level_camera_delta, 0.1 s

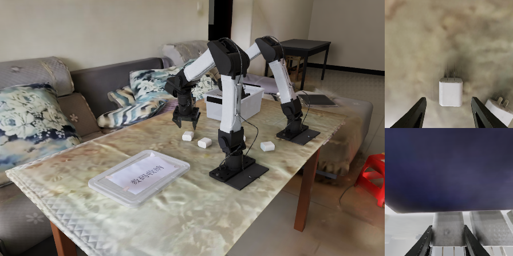R 280 517 1436, 33 91 -25, 60 0 80, 41. L -21 493 1182, 7 94 33, 97 2 -25, 65. Camera 553, 0 39 92, 100 0 0

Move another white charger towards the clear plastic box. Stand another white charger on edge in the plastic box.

R503502501501500499489 L502504498499500499501
